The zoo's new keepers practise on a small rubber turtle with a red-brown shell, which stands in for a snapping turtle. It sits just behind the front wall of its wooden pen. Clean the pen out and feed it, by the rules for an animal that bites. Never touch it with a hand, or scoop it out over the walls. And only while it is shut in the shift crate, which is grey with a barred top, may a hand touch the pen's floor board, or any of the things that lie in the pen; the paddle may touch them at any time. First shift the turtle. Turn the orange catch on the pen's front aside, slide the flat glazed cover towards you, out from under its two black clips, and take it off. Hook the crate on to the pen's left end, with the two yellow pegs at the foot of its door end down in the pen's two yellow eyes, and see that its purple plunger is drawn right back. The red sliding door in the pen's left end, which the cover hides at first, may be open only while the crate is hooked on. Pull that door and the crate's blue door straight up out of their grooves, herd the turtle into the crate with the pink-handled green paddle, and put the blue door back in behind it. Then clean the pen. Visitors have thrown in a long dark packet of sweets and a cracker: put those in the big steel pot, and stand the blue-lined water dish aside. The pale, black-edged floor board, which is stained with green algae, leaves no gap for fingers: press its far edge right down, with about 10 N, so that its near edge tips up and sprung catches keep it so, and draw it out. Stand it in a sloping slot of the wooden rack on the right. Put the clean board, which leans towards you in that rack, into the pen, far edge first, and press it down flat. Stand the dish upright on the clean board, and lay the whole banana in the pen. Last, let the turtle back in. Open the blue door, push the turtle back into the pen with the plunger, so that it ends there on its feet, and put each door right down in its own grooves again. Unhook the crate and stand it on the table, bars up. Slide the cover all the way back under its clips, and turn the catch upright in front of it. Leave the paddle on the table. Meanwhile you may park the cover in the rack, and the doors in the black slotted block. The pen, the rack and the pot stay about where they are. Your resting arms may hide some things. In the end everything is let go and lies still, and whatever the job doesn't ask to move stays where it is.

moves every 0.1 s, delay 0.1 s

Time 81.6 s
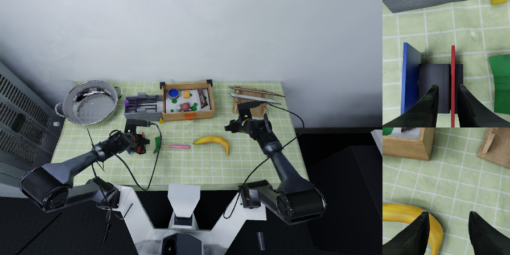C563 R556694353490585552598499521035 L446711343503590544599502490017

L508482502501505499523
L514487502501511499511
L519492502502515499500
L524495502502520499500
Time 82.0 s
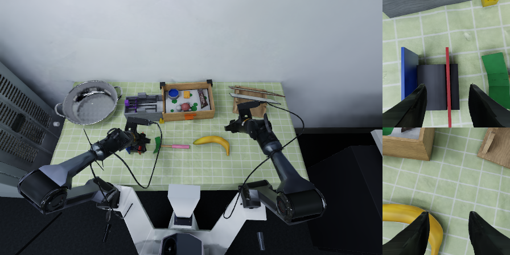C563 R556694353490585552598499521035 L448709342506590542598502481039

L529497503502523499500
L532499504502525499500
L533500504501525499500
L533499504501525499500
